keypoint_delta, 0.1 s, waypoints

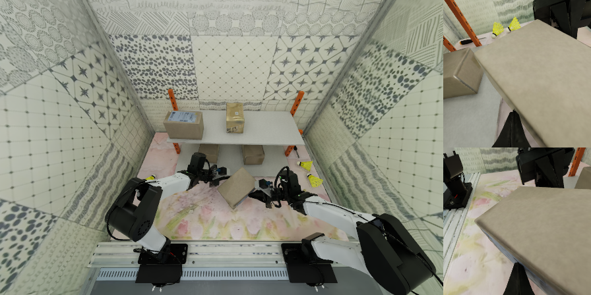R 138 664 249, -92 37 9, 12 6 99, 0. L 33 656 339, 92 39 10, 1 23 -97, 0. Camera 783, 0 77 63, 100 0 0

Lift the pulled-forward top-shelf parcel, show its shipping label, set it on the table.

R491534507497494508499490516 L503548491500497461507493469
